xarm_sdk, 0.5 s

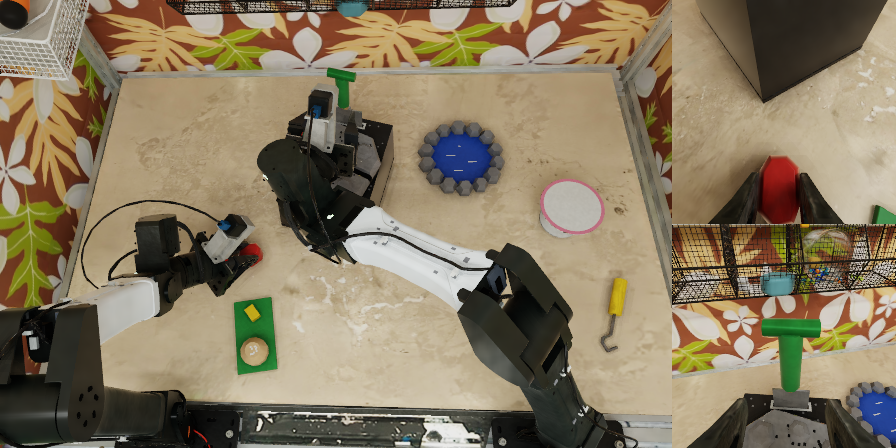R 461 49 243, 97 -20 -14, -20 -98 -2, 58. L 307 217 34, 48 -60 -64, -77 -63 1, 32. Camera 3 0 866, 40 6 -91, 3 -100 -5
right.set_servo_cartesian([461.3, 49.5, 242.5, -173.8, -81.8, -17.9])
right.set_gripper_position(531)
left.set_servo_cartesian([307.3, 217.0, 34.0, 178.7, -50.2, -49.8])
left.set_gripper_position(292)

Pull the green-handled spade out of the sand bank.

right.set_servo_cartesian([507.5, 35.7, 237.1, -184.0, -83.0, -12.1])
right.set_gripper_position(519)
left.set_servo_cartesian([303.0, 223.4, 49.6, 178.8, -51.9, -46.6])
left.set_gripper_position(517)
